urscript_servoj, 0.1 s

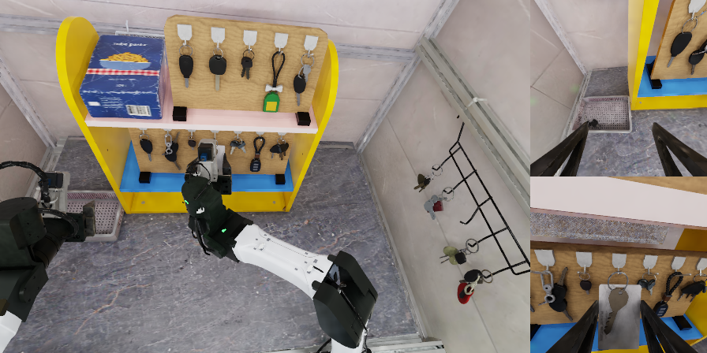R joints 50 113 86 19 55 1, 452 12 297, 99 -10 -7, -10 -99 8, 53. L joints 0 59 50 -21 -4 6, 343 316 260, 87 6 -49, 0 -99 -12, 80. Camera 1 2 861, 57 -16 -81, -9 -99 14
servoj([0.8668, 1.9703, 1.5036, 0.3302, 0.9639, 0.0168]) # right
rq_move(110) # right
servoj([-0.0015, 1.0354, 0.8784, -0.3719, -0.0712, 0.1123]) # left
rq_move(37) # left

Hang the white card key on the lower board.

servoj([0.8679, 1.9700, 1.4976, 0.3900, 0.9637, 0.0203]) # right
rq_move(123) # right
servoj([0.1578, 0.9739, 0.7363, -0.3997, 0.1165, 0.1415]) # left
rq_move(11) # left
